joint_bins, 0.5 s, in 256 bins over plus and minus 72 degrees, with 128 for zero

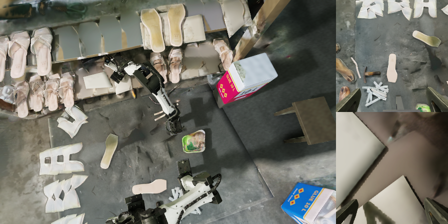R joints -54 119 75 -12 -16 -12, 326 -565 230, 54 -28 -80, -58 -81 -10, 94. L joints 13 77 99 -84 6 11, 278 230 514, 48 0 -88, -1 -100 0, 94. Camera 80 26 1294, -5 -23 -97, -98 19 0

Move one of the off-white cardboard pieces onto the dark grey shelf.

127 123 139 111 128 128 255 128 128 128 128 128 128 255
